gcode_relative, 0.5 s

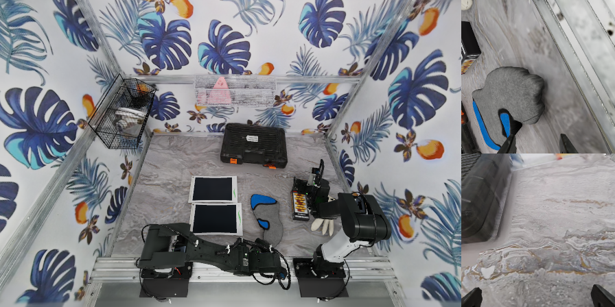R 390 -330 55, 88 -2 -47, -10 -99 -13, 91. L 66 -88 62, 44 -47 -76, -64 43 -64, 37. Camera -104 64 905, 62 -1 -79, 0 -100 1

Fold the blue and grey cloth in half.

T2 G91 G1 X8.8 Y-11.6 Z-19.1 A0.1 B-0.3 C-0.5 S36.0
